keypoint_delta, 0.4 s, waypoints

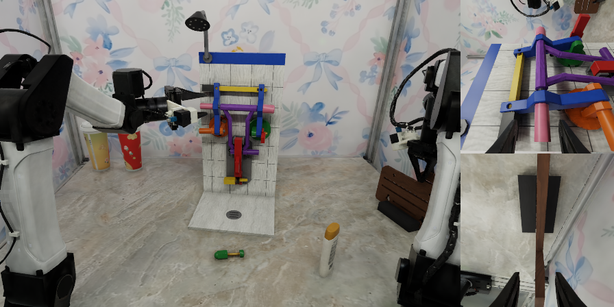R 492 332 633, 3 99 -10, 94 0 33, 37. L -75 184 744, 93 0 37, 0 100 0, 43. Camera 484, 0 40 92, 100 -1 0

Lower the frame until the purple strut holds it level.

R499502501496500497505499499 L501502501500506500500497501
